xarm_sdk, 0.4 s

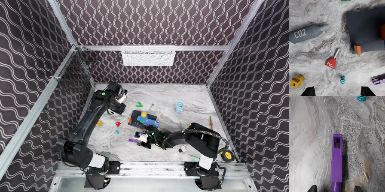R 166 87 22, 10 75 -65, 99 -13 0, 40. L 307 215 227, 33 -8 -94, -44 -89 -8, 53. Camera -104 45 890, 62 1 -79, 1 -100 0
right.set_servo_cartesian([166.2, 87.4, 22.2, 179.7, -49.1, 83.0])
right.set_gripper_position(367)
left.set_servo_cartesian([307.4, 214.9, 226.6, -175.1, -19.2, -27.9])
left.set_gripper_position(487)

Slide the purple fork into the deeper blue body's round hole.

right.set_servo_cartesian([168.8, 96.9, 14.1, 179.6, -49.4, 82.6])
right.set_gripper_position(355)
left.set_servo_cartesian([307.6, 214.8, 226.5, -175.1, -19.3, -27.9])
left.set_gripper_position(492)
